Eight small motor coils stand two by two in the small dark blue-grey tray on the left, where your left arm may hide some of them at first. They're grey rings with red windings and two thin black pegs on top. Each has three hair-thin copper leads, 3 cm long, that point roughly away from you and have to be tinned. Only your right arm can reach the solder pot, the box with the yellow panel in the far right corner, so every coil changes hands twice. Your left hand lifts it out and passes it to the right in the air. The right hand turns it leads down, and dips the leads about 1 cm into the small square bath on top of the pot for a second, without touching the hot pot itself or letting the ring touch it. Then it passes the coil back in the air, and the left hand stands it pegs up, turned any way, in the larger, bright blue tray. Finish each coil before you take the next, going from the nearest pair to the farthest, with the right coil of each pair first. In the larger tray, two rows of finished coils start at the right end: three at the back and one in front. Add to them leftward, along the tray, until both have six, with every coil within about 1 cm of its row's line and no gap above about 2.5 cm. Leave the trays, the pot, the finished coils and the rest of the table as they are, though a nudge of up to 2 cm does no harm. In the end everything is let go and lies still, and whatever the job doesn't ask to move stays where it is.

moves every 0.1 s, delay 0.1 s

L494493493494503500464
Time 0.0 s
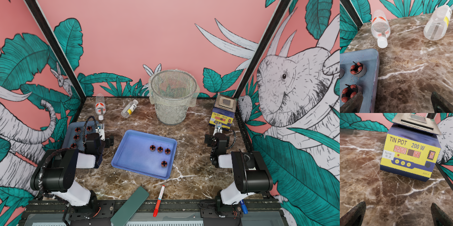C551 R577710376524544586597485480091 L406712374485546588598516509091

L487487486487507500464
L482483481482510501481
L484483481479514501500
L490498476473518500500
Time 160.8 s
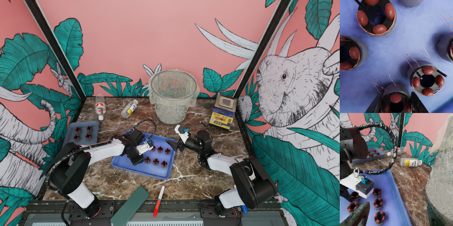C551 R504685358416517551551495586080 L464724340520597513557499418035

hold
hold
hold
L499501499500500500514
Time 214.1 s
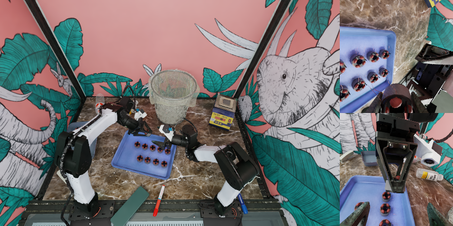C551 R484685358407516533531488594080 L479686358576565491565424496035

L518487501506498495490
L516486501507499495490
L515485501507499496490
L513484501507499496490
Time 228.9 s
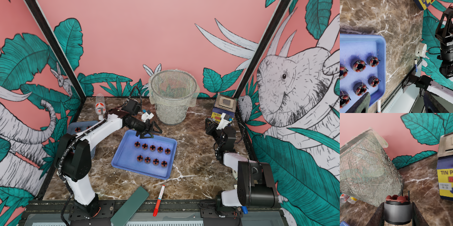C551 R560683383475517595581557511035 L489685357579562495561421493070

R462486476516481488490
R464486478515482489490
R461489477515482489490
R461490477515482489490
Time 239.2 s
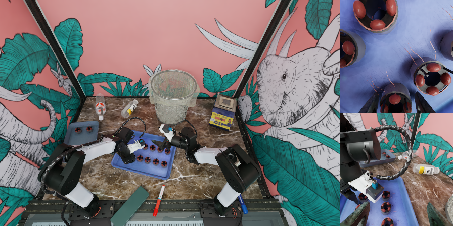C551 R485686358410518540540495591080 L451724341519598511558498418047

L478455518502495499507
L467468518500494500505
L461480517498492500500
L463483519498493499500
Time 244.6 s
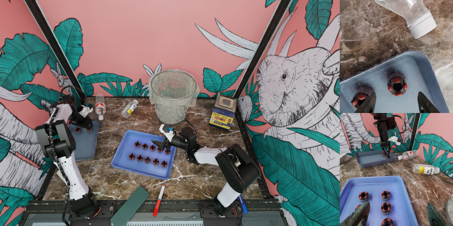C551 R485686358410517540540495591080 L377716389508597522596498473054

L500520499
L500515501
L500513501
L500513500
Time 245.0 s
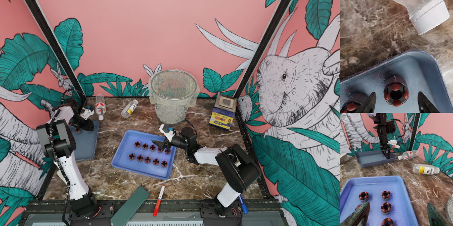C551 R485686358410517540540495591080 L377720388508597522596498473054

L501514499
L501516498
L501514498
L501511498
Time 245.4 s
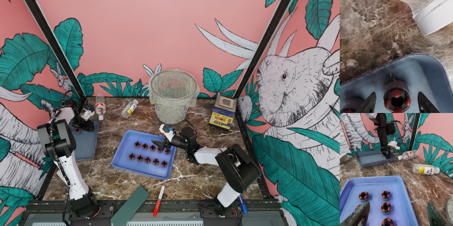C551 R485686358410517540540495591080 L377723389508597522596498474054

L501508498
L501507498
L501507497
L500505497
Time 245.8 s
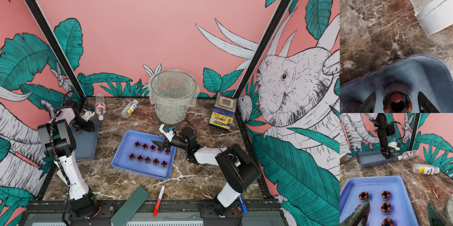C551 R485686358410517540540495591080 L377724389508597523596498474054

L499502499
hold
hold
L499501499500500501468
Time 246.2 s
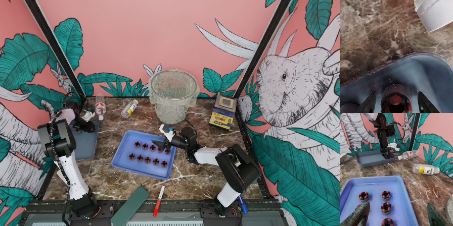C551 R485686358410517540540495591080 L377725388508597522596498474054

L499501499500500501468
L500500499500500500483
L500500499500500500488
L500500499500500500488
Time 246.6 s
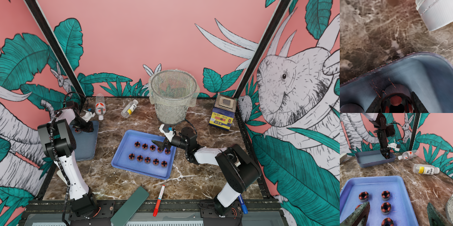C551 R485686358410517540540495591080 L377725388508597522597499474035

L500500499500500500488
L500481499
L500462499
L515445495497500495490
L530431494497500490490
L541434492497500487490
L551443487497500485490
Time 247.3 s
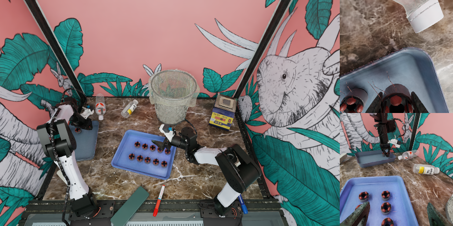C551 R485686358410517540540495591080 L378718387509598518597496475035

L554451484497500484490
L541460488498499487490
L539460490499499488490
L541459491500499487490
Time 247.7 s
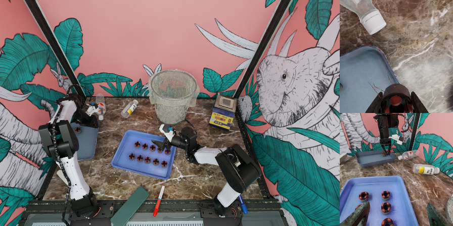C551 R485686358410517540540495591080 L391709384520597512595483475035

L547456490500499486490
L540458493502500488490
L541458492502499488490
L542459491501499487490
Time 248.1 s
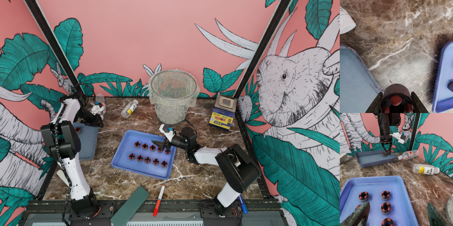C551 R485686358410517540540495591080 L402704381529595508594473477035

L548458489501499486490
L541462490501499487490
L543463489501499487490
L544465486500499486490
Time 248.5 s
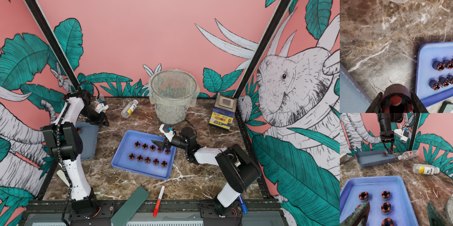C551 R485686358410517540540495591080 L412699380536593507592466478035

L549466484500499484490
L542469486500500486490
L543468486499499486490
L544468486498499485490
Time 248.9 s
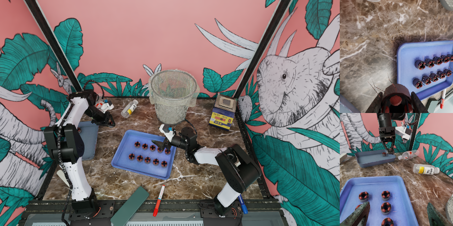C551 R485686358410517540540495591080 L423694377544589506588457480035

L550467483497499483490
L542469485498500485490
L542469485497499485490
L544469485496499485490
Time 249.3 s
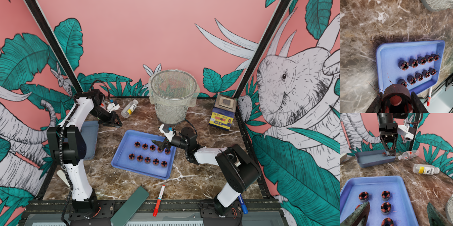C551 R485686358410517540540495591080 L435691374552585503584449482035

L550468482495499483490
L542469484496499485490
L542469484497499485490
L543468485498498484490
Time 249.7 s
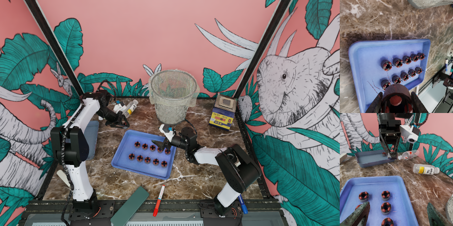C551 R485686358410517540540495591080 L446688371559581498580441486035

L549468484498499483490
L542469487499500484490
L542470488499499484490
L543471488499498483490
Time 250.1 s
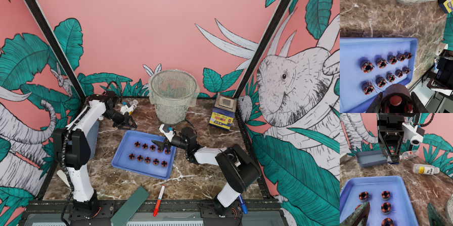C551 R485686358410517540540495591080 L458686367566575495574434490035

L548471485498498482490
L542470488500500484490
L542472489501500486490
L541476490502500488490
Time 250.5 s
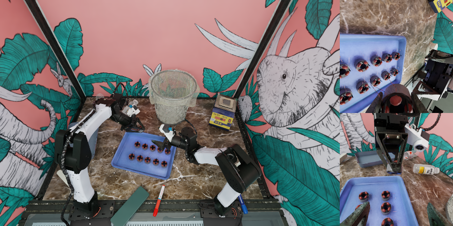C551 R485686358410517540540495591080 L469685364572569494569428494035

L541480488502500489490
L539479489503501489490
L531480492503500490490
L525481495504500491490
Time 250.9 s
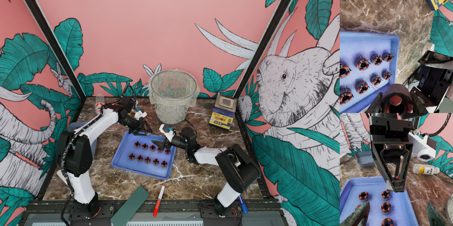C551 R485686358410517540540495591080 L479687360574567493567426496035

L521483496504500491490
L519482496505501492490
L516481497505501492490
L514480497505502493490
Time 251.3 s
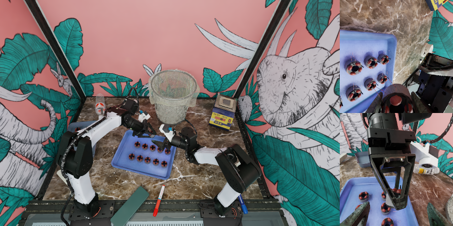C551 R485686358410517540540495591080 L484690359575566493566425498035

L513480497505502493490
L513481496505502493490
L514483496505502494490
L511481497505502494490
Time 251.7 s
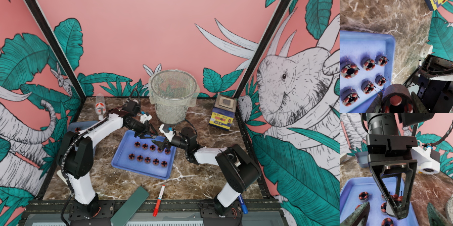C551 R485686358410517540540495591080 L486691358575565494565424498035

L509478499506502494490
L507478500506502494490
L506478499505502495490
L505478499505502495490
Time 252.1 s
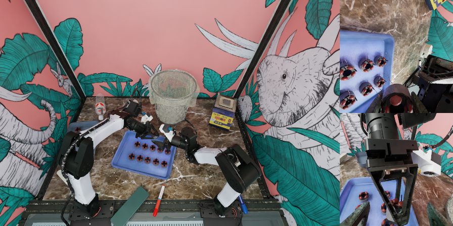C551 R485686358410517540540495591080 L487691358576565494565424497035

L505478499505502495490
L505479499505502495490
L505484499504502496490
L504489500502501496490
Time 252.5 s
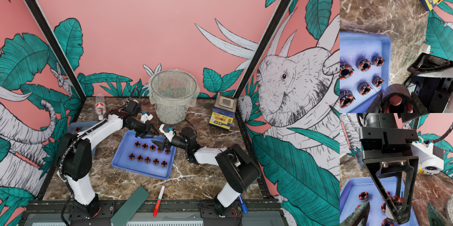C551 R485686358410517540540495591080 L487689358577564495564423495035

L504494501501501497490
L503496501
L502497501
L501498501
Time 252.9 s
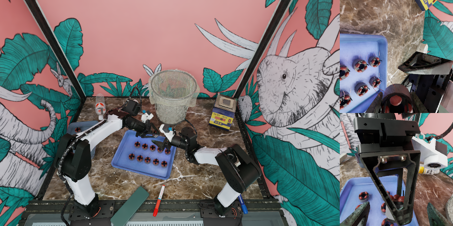C551 R485686358410517540540495591080 L488686357578562496562422493035

hold
hold
hold
hold
R500500501500500500460
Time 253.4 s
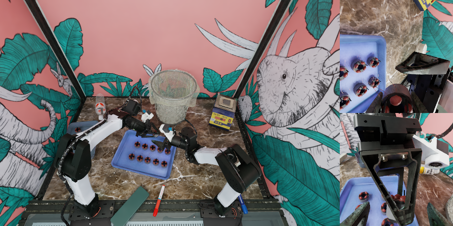C551 R485686358410517540540495591080 L489686358579562496561421493035

R500500500500500500460
R500500500500500500461
R499500500500500500481
R499500499500500500488
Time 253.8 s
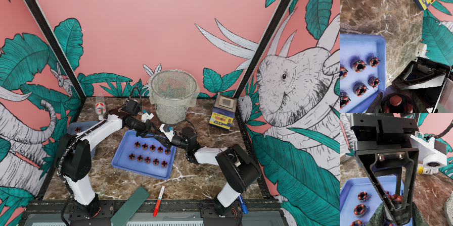C551 R486686359410517541541495591035 L489686357579561495561421493035

R499500499500500500488
R499500499500500500488
L499501501500500500520
L499501501500500500520
L499501501500500501515
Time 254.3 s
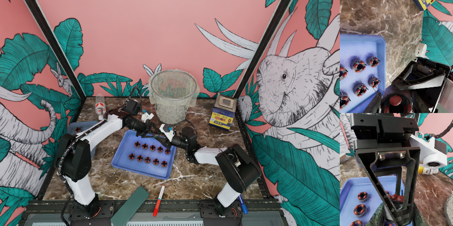C551 R486686359410517541541495591035 L489686358579561496561421493046

L499502500
L499503499
L498505498
R507505498 L498505498498500501516
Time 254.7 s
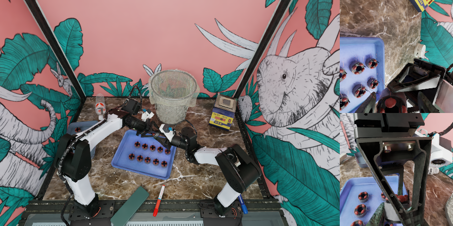C551 R485686359410517541540495591035 L489685358579561497560421491054

R514511495 L498505498498500501516
R522515493 L498505498498500501509
R525513492503500502490 L499505498
R533502497503505507490 L499504498
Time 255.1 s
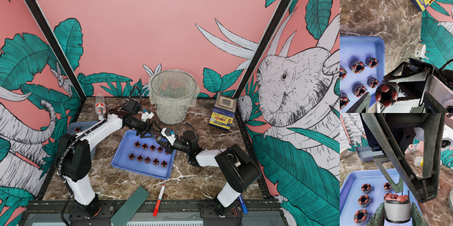C551 R490693356411522541541498591035 L489685358579561496561421492070

R538493500502509510490 L500504499
R535486503501510511490 L500504499
R536477507501512513490 L500504499
R537472510501513514490 L499504499
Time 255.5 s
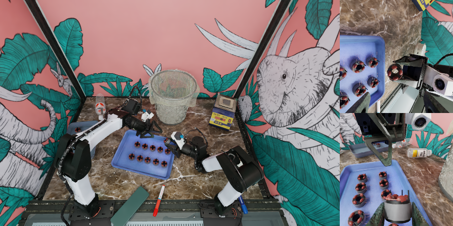C551 R502697355415520549550502587035 L489685358579561496561421492070

R535475511500513513490 L499504499
R537476513498514513490 L500504499
R539477514497515513490 L500503499
R536479514497515512490
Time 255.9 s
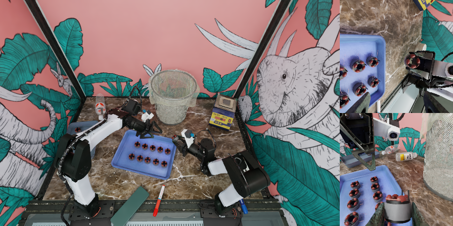C551 R513693358421513560561511578035 L489685357579561495561421493070

R538479516496515512490
R539480517496516513490
R536483515496514511490
R537486517494515511490
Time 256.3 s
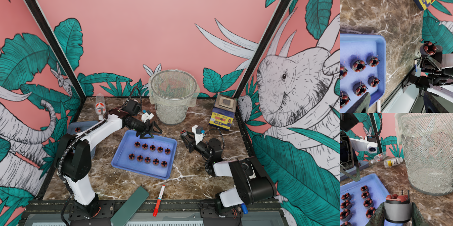C551 R524687362430508571571520567035 L489686357579561495561421493070

R538486518493516512490
R536488518493515511490
R538487521493516511490
R538485524493516512490
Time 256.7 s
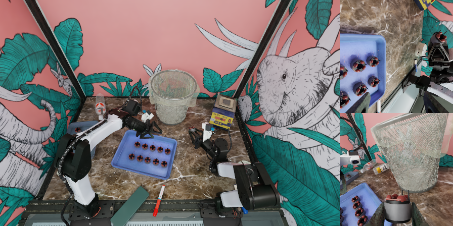C551 R535685367441507581578531554035 L489686357579562495561421493070

R535483524494515511490
R537480526495516511490
R538481527495517511490
R536482525495516510490
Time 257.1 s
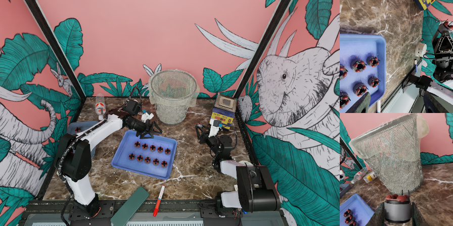C551 R545682373454508588582542539035 L489686357579561495561421493070

R537482527495516511490
R539483528494517512490
R537483527495516511490
R538486529494517511490
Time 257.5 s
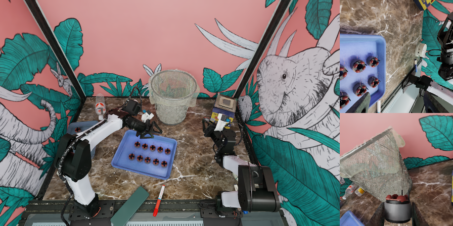C551 R555678380467510594583551524035 L489686357579561495561421493070

R539490531493517511490
R536494529493516510490
R537493530493517510490
R538493532493518511490
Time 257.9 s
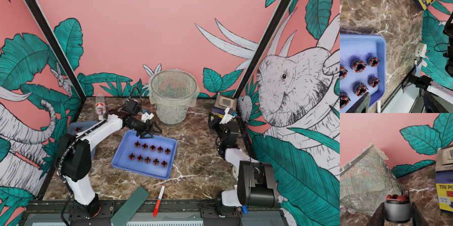C551 R564675388481513597580559508035 L489686357579561495561421493070

R536493530494517510490
R538493532494518511490
R539495532493519511490
R536495530494517510490
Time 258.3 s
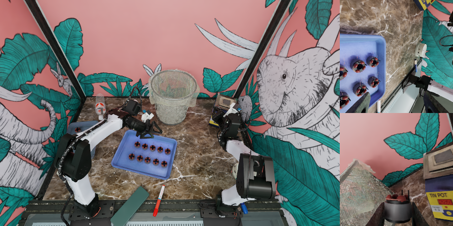C551 R573674398494519598574567492035 L489686357579561495561421493070

R537496531494518510490
R537498533493519511490
R534499531494518510490
R535501532494518510490
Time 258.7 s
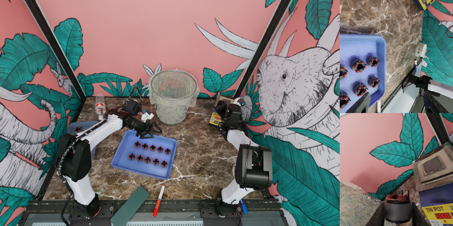C551 R581673408507526596565572476035 L489686357579561495561421493070

R536503532493519510490
R534503531494518510490
R533506531494519510490
R532510531493520511490
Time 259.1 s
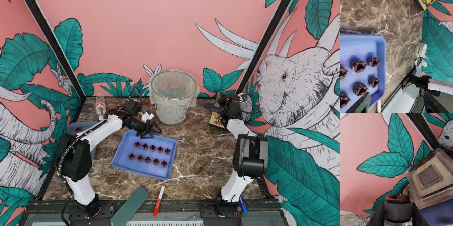C551 R588673417518532593556575464035 L489686357579561495561421493070

R530511529493518509490
R528517529493519510490
R525521525493518509490
R523522524493518509490
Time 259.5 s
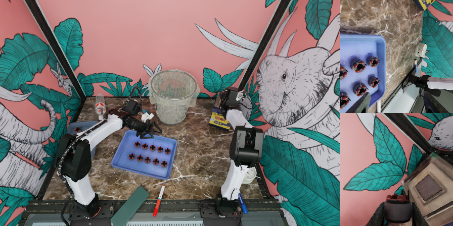C551 R595677429530541586540577450035 L489686357579561495561421493070

R519518514494514507490
R513518505496510504490
R509516499498506502490
R508515500500505500490
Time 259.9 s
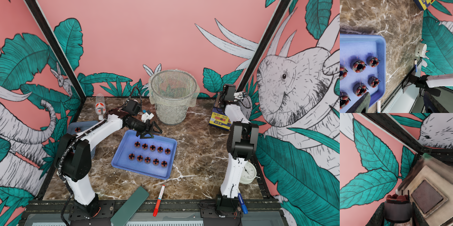C551 R598683434536547580530576442035 L489686357579561495561421493070

R507518501499503500490
R506519501500503500490
R506516503
R506514503501503499490
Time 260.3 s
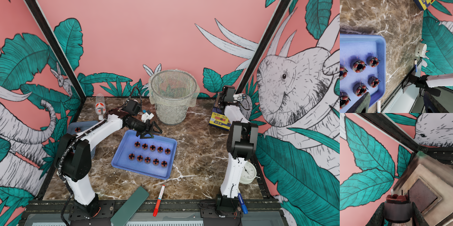C551 R599686433537549579528575440035 L489686357579561495561421493070

R506513504502503499490
R506513503502502499490
R506511503
R505508503
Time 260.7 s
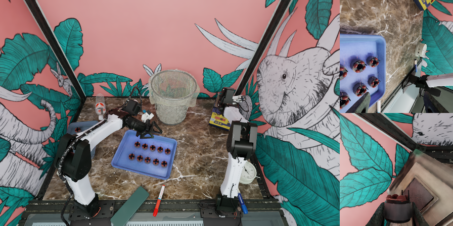C551 R599689433537549579528575440035 L489686357579561495561421493070

R506504504
R506503503
R506504503
R505504503
